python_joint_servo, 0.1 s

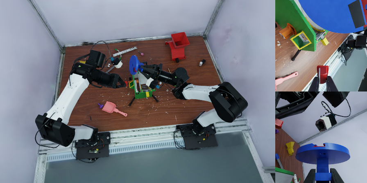R joints 34 81 31 64 -33 -57, 271 -9 274, 37 91 19, 33 -32 89, 19. L joints -24 75 75 -67 39 -4, 207 99 244, 3 -70 -71, -48 -63 61, 9. Camera -199 45 936, 46 -2 -89, -9 -100 -2
right.servo_j([0.596, 1.418, 0.534, 1.125, -0.581, -1.000])
right.gripper.move(0.019)
left.servo_j([-0.417, 1.301, 1.302, -1.169, 0.676, -0.071])
left.gripper.move(0.009)

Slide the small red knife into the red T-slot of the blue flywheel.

right.gripper.move(0.000)
left.servo_j([-0.483, 1.292, 1.313, -1.088, 0.842, -0.310])
left.gripper.move(0.000)
